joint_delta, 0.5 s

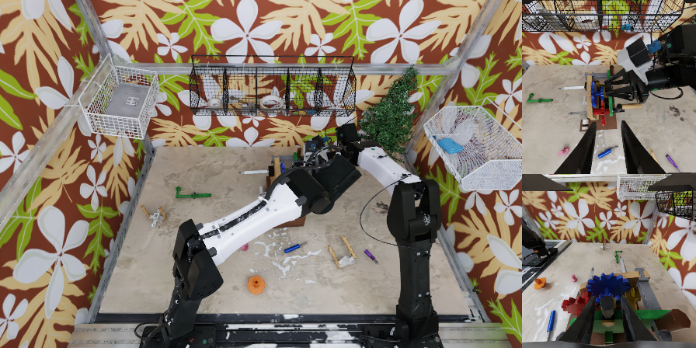R joints 12 130 113 -42 -73 -58, 461 -43 208, -5 97 -24, 100 5 -1, 34. L joints -58 113 116 -57 -46 -44, 352 -43 294, 83 1 -56, 0 -100 -2, 30. Camera -125 85 874, 64 -1 -77, -1 -100 0

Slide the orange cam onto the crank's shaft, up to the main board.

R500492499503500500501
